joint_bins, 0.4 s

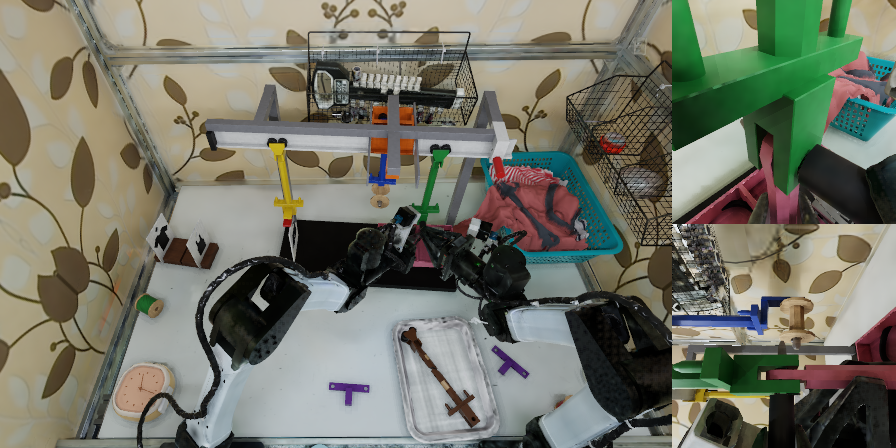R joints 14 93 31 62 -25 89, 398 -131 202, 78 63 0, 0 0 -100, 13. L joints -43 124 72 43 5 0, 435 -121 155, 65 -74 -16, -75 -66 1, 14. Camera -115 49 881, 62 2 -78, 0 -100 -2

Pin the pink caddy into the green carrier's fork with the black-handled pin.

127 128 129 128 129 128 81 128 128 129 129 131 129 78
